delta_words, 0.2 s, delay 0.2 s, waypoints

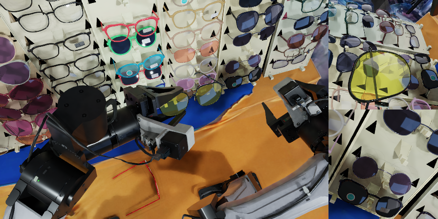R 263 477 211, -24 44 86, 76 -47 45, 77. L 25 402 165, 84 26 48, 12 77 -63, 45. Camera 801, 0 94 35, 100 0 0

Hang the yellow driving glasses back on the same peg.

R right 34 up 32 near 2 tipaway 3 cw 8 tipleft 1 open 1 L right 60 up 20 away 20 tipnear 1 cw 6 tipright 3 close 6
